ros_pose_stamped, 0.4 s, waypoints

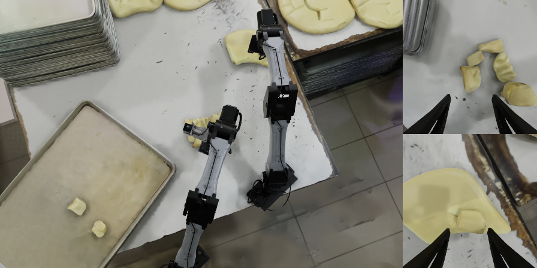R 391 -568 68, 8 -19 -98, -87 -50 2, 67. L 278 -155 83, 27 16 -95, 46 -89 -2, 71. Camera 96 46 1459, 15 -15 -98, -68 -73 0
right_pose: {position: {x: 0.3911, y: -0.5680, z: 0.0681}, orientation: {x: 0.862, y: -0.497, z: 0.082, w: 0.060}}
right_gripper: {position: 0.0673}
left_pose: {position: {x: 0.2777, y: -0.1545, z: 0.0831}, orientation: {x: -0.960, y: -0.231, z: -0.149, w: 0.046}}
left_gripper: {position: 0.0710}

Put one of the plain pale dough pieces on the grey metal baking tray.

right_pose: {position: {x: 0.3921, y: -0.5666, z: 0.0996}, orientation: {x: 0.859, y: -0.496, z: 0.106, w: 0.065}}
right_gripper: {position: 0.0682}
left_pose: {position: {x: 0.2772, y: -0.1546, z: 0.0826}, orientation: {x: -0.961, y: -0.228, z: -0.147, w: 0.042}}
left_gripper: {position: 0.0720}
